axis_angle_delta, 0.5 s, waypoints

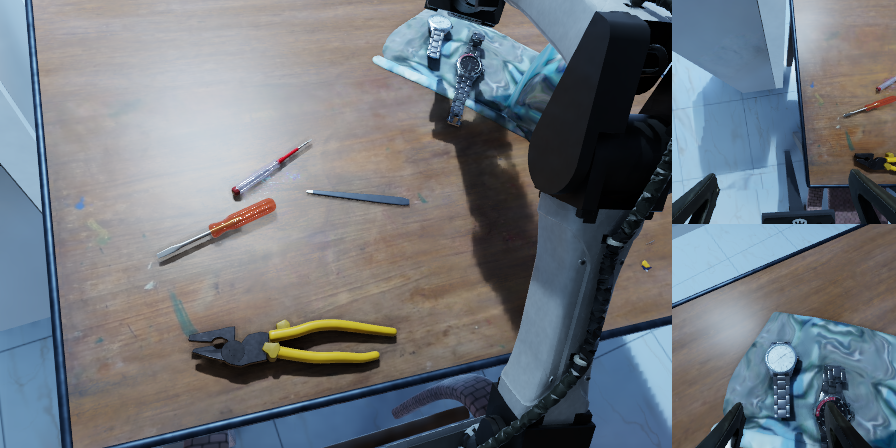R 596 -391 115, 60 -33 -73, -47 -88 0, 59. L 273 268 310, 47 -1 -88, -1 -100 0, 93. Camera 65 21 568, 40 -25 -88, -26 -95 15

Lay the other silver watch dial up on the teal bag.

done
